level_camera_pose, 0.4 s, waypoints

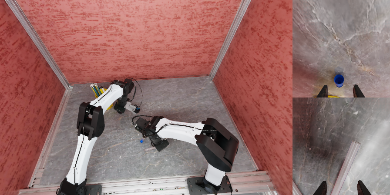R 60 766 284, 17 98 13, 55 1 -84, 41. L -178 780 509, -20 98 5, -30 -1 -95, 34. Camera 816, -1 79 62, 100 2 0
R515691321517598513555501416041 L455695377480598505470499405034

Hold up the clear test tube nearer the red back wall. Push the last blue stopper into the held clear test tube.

R516699321518598511554500416042 L455700378479598506472500404035
